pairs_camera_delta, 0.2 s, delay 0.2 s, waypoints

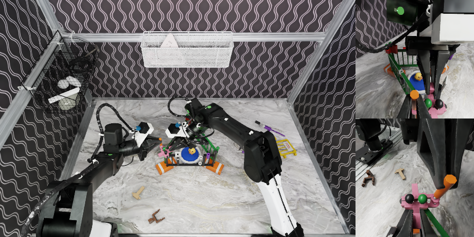R -27 118 860, -78 61 16, -42 -70 58, 9. L -78 91 842, 87 -16 47, 44 67 -59, 9. Camera 891, -1 -63 -78

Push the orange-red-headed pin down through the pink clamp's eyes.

R: position x=+0 y=-3 z=+0 rotation rx=+0.3 ry=-0.1 rz=+0.0 grip=-9 | L: position x=-5 y=-1 z=-18 rotation rx=+1.4 ry=+0.1 rz=+0.1 grip=-9
